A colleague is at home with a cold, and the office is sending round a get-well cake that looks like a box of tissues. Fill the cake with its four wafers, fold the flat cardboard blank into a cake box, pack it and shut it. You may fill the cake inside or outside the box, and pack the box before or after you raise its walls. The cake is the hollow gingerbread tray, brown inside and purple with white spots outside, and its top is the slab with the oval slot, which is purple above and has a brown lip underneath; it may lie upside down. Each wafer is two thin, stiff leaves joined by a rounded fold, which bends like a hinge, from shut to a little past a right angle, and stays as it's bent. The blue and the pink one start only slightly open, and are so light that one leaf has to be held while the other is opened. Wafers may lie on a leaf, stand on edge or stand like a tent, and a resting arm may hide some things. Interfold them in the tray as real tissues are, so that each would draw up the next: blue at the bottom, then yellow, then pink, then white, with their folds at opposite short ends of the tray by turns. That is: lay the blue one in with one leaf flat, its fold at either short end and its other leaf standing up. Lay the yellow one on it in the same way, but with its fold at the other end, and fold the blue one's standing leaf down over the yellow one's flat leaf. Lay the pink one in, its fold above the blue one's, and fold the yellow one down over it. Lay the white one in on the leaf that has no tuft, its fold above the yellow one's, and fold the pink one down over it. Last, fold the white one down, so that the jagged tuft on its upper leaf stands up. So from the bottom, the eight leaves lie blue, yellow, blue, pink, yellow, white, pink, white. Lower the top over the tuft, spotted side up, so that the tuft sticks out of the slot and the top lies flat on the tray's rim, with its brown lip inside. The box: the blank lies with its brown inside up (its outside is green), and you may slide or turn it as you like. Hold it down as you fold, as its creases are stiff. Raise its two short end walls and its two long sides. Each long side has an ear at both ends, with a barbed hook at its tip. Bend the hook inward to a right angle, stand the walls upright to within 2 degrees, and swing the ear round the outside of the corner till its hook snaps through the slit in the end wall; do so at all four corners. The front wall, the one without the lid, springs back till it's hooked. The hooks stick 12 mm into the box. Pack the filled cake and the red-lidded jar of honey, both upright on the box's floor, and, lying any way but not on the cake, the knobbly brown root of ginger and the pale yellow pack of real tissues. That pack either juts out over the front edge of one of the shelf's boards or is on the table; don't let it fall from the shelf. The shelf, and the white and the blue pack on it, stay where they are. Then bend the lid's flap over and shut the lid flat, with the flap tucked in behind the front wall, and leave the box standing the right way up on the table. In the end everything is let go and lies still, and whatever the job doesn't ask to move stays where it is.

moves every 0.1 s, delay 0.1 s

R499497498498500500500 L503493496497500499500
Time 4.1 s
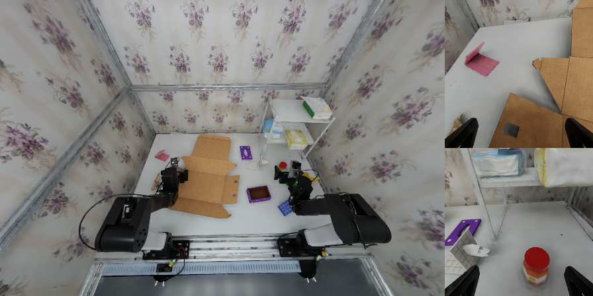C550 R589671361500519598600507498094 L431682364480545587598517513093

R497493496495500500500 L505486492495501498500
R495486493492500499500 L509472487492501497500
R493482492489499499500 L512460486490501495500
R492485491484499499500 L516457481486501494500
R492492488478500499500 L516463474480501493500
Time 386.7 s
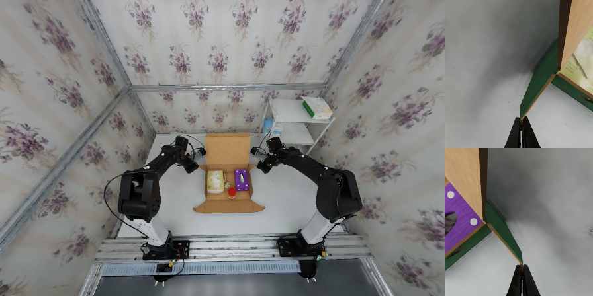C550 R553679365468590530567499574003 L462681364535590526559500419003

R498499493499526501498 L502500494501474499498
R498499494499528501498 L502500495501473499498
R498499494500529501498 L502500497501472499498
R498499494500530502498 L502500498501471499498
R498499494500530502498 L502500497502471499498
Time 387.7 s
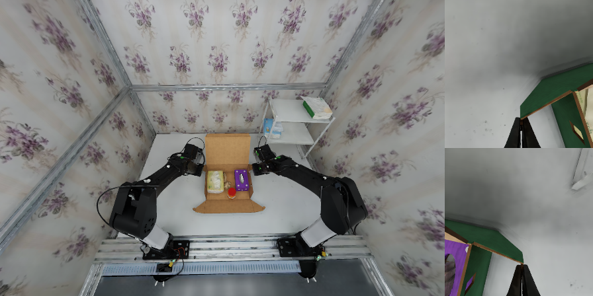C550 R550679361494589546599499514002 L464681360510590543597501475003

R497500494500530503498 L503501496502471499498
R498500495500531503498 L502501495502471499498
R498500498500532503498 L502501495502471499498
R498500498501533503498 L502501496502471499498
R498500497501533503498 L502501498502470499498
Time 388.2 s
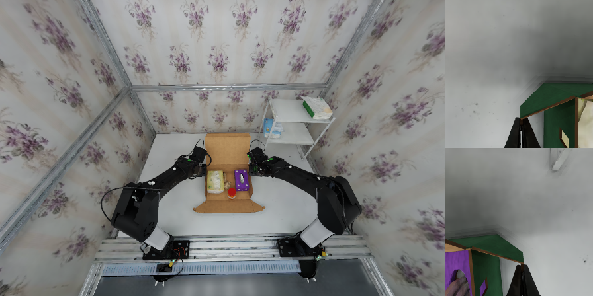C550 R549679359509588546598501480002 L467681357496589546600500508003

R497501496500532504498 L501501499502469499498
R498501496501532504498 L501501499502469499498
R498501496501533504498 L501501498502469499498
R497501496501533504498 L501502498502469499498
R498501496501533504498 L501502498502468498498
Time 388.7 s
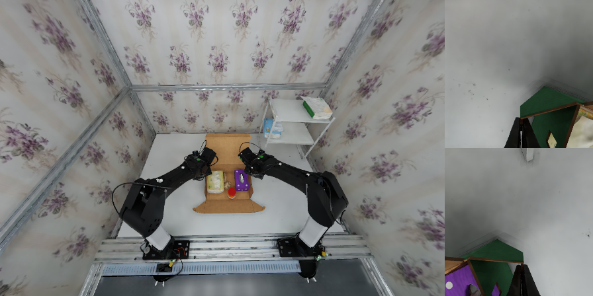C550 R547679358521588543588502452002 L468681356483589543593500538003

R498501495501531504498 L501502498502469498498
R498501495501529504498 L501502498502469498498
R498501495501525504498 L501502497501472498498
R498501495501523504498 L501502496501474498498
R498501495501518504498 L501502495501477498498
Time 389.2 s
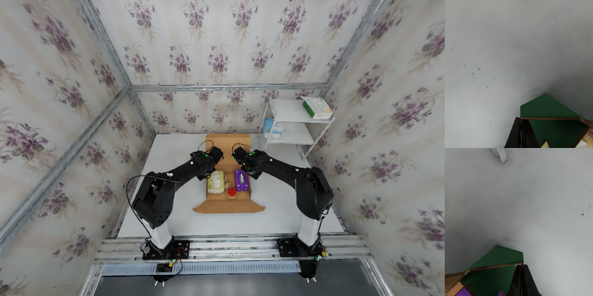C550 R546679357532588536570504429002 L470681356471588537576498565003

R498501496501515504498 L501502496501480498498
R497501497501512504498 L501502496501484498498
R497501499501511504498 L500502497501487499498
R496501500501509504498 L500502498501489499498
R497501500501508504498 L500501499501491499498
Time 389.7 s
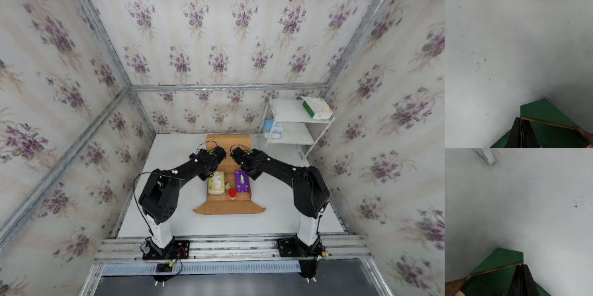C550 R546679356535588533563504422003 L470681355466588532564497576003

R496501500501507504498 L500501499501493499498
R496501500501506504498 L500501499501494499498
R496501501501506504498 L500502500501495499498
R497501501501506503498 L500501500501495499498
R497501501501506503498 L500502500501496499498
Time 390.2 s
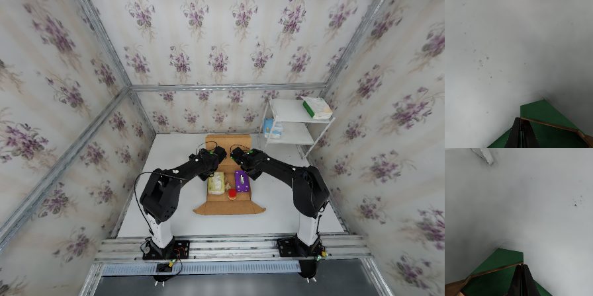C550 R546679356535588533562505422003 L470681355465588531562497578003

R497501501501506503498 L500501500501496499498
R497501501501506503498 L500501500501496499498
R497501501501506503498 L500501500501496499498
R497501500501505503498 L500502500501496499498
R497501500501504503498 L500501500501496499498
R497501500500503503498 L500501500501496500498
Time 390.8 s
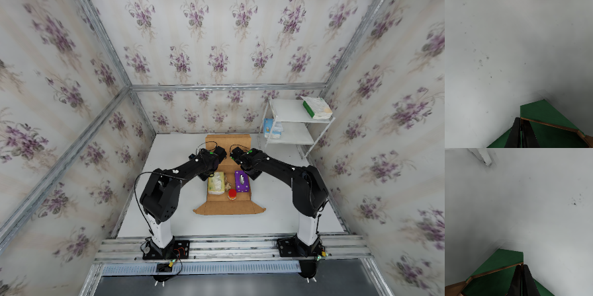C550 R546679356535588532560505420003 L470681355465588531562497579003

R497501500500503503498 L500501500501496500498
R497501500500503503498 L500501500501497500498
R497501501501503503498 L500502501501497500498
R497501501501503502498
R497501501501502502514 L500501501500499500498
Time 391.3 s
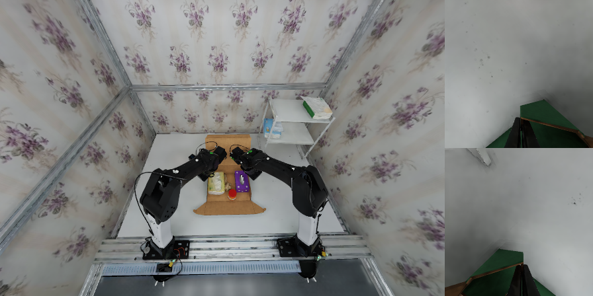C550 R546679356535588532559505420003 L470681355465588531561497579003

R497501501500502503513 L500500500500500500498
R497492501500501502510
R496482502
R496471503
R499464501499497499500
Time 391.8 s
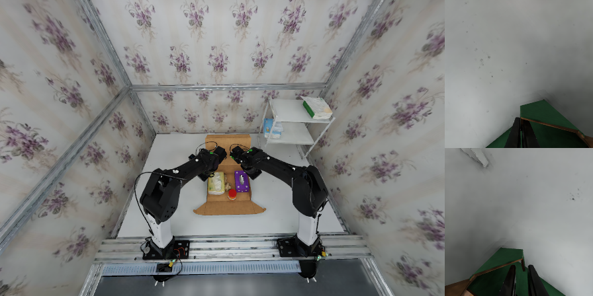C550 R544676357533589532555510417014 L470681355465588531561497580003

R504467499499490496500
R508473498499483493500
R510480499500476491500
R509479501502472491500
R506479506505469492500
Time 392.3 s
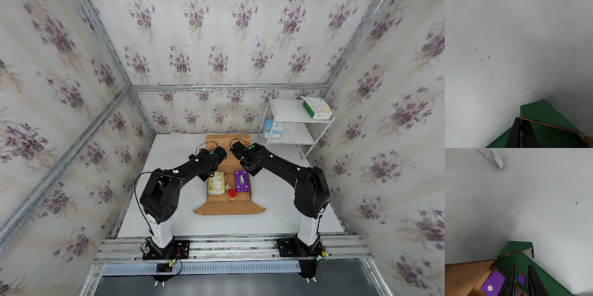C550 R543671357529589535566508425014 L470681355465588531561497580003

R504480510506469492500
R503481513507468492500
R502482514507468492500
R502482514508468493500
R502482515508468494500
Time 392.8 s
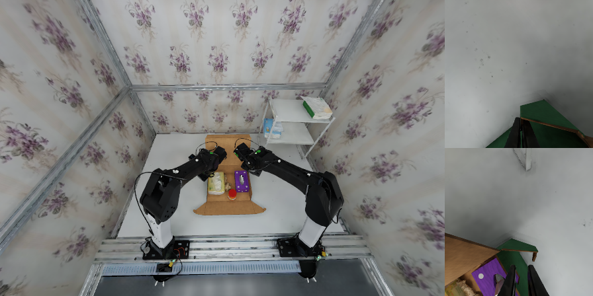C550 R543670359520587546587506451014 L470681355465588531561497580003

R501482515508469494500
R500481515508470494500
R500482513508472494500
R500482512508474495500
R500483510508478495500
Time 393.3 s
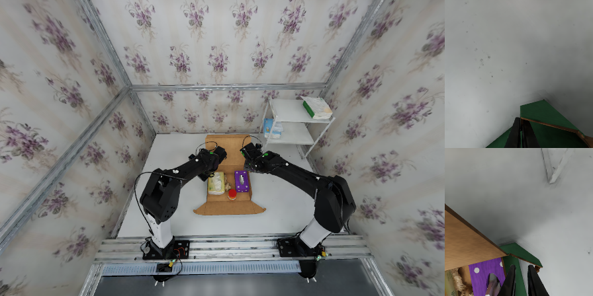C550 R543669362507585552598504480014 L470681355465588531561497580003

R500482510508481496500
R501483508508485496500
R502483507507488497500
R503483506507491497500
R504483506506493498500
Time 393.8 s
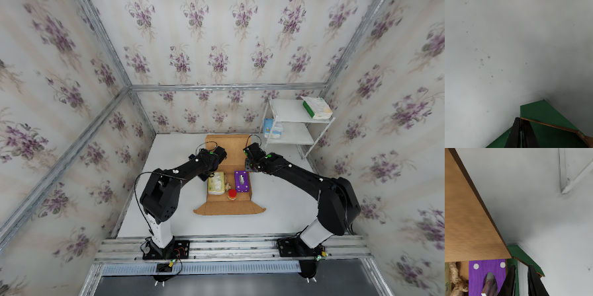C550 R542669363501584555600503494014 L470681355465588531561497580003

R505483505506494498500
R506483504506495498500
R505483504506496498500
R505484504506496498500
R505484504506496498500
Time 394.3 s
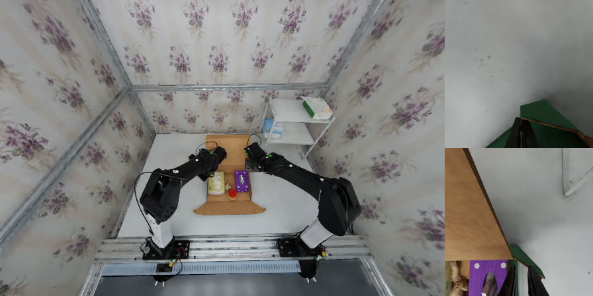C550 R541669364499584555600503496014 L470681355465588531561497580003

R505484504506497498500
R506484504506497498500
R506484504506497498500
R506484504506497498500
R506484504506497498500
R506484504506497498500
R505485504505497498500
R503490503504498498500
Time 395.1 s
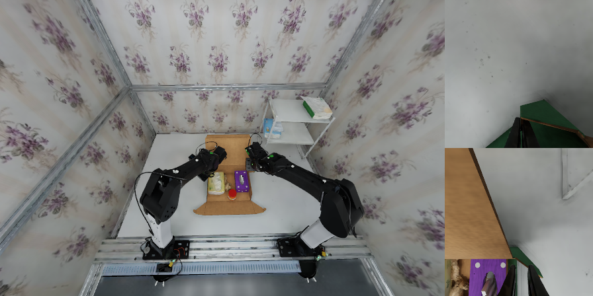C550 R542667364498582557600504498014 L470681355465588531561497580003

R503497502502499497500
R502500501
R502500501
R502500501
R502500501
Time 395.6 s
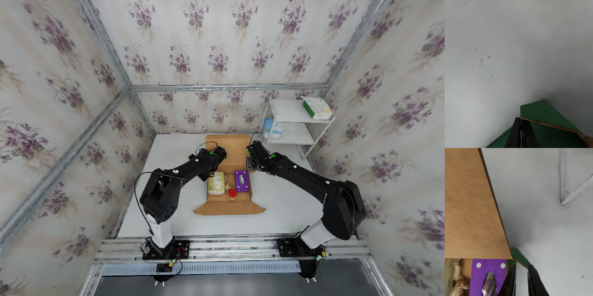C550 R542665364498581559600503500014 L470681355465588531561497580003

R502500501
R502500501
hold
hold
hold
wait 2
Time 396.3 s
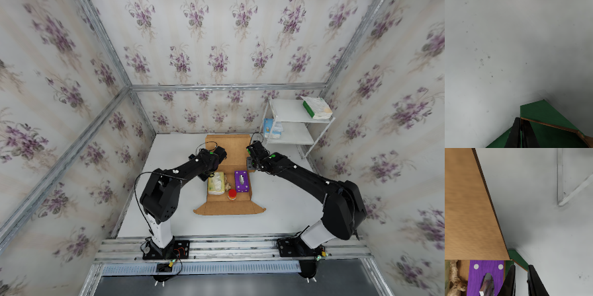C550 R543665365499580559600501499014 L470681355465588531561497580003

hold
R499505499499500500540
R499510497499500500540
R498514496499500500528
R499517496499501500508
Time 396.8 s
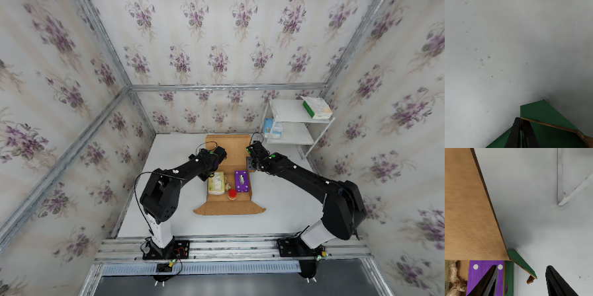C550 R543665364500581559600501499055 L470681355465588531561497580003

R498514498
R497510499
R496508499
R497507499
R497506499
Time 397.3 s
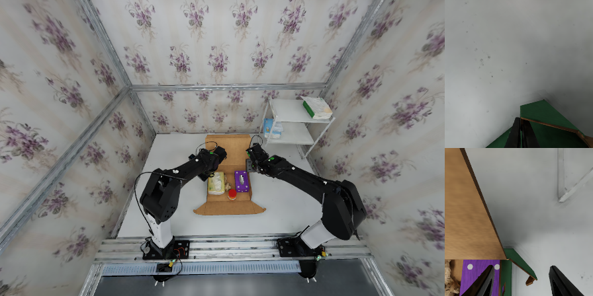C550 R543669364500581559600500499061 L470681355465588531561497580003

R498506499
R498506499
R498506499
R498506499
R498506499
R498506499
R498506499
R498506499
R499506499
R500505499
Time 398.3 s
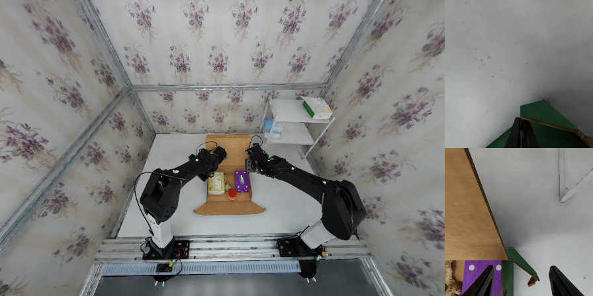C550 R543669364500580559600501499061 L470681355465588531561497580003

R500504499
R500503499
R500502500
R500502500
R500502500
R500502500
R500502500
R500502500
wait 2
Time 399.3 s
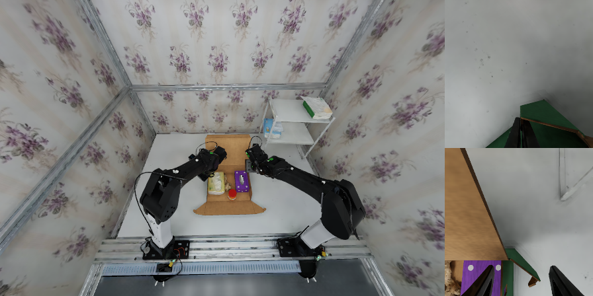C550 R543670363500581559600501498061 L470681355465588531561497580003

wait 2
R499500498
R498500497500499500500
R498508497
R499516498
R499520499
R498520501
R497513502
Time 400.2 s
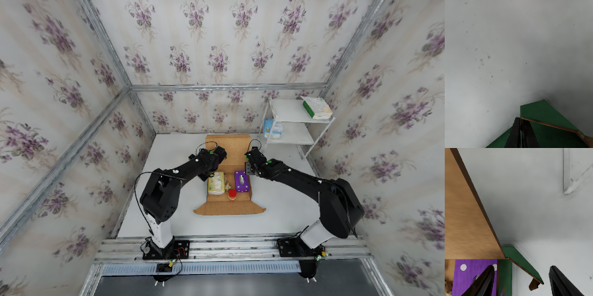C550 R543675362501582558600500499061 L470681355465588531561497580003

R497507503
R497501503
R498499502
R495499498
R491499494
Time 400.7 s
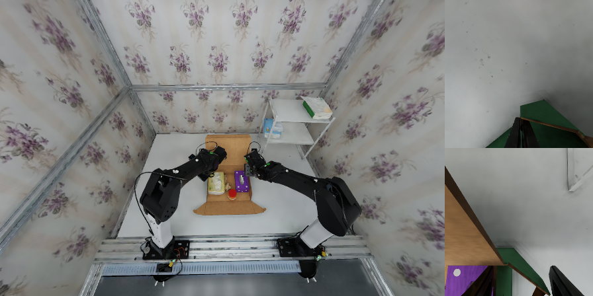C550 R543678362500581558600501499061 L470681355465588531561497579003

R488500491
R486500489
R486500489
R484500488
R484499489
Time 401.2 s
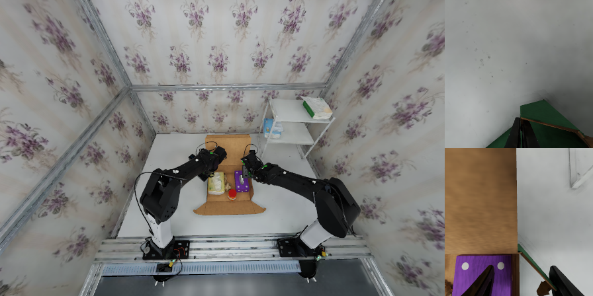C550 R540678360502580560600499498061 L470681355464588531561497579003

R485499491
R489499495
R493499497
R500498502
R506498506
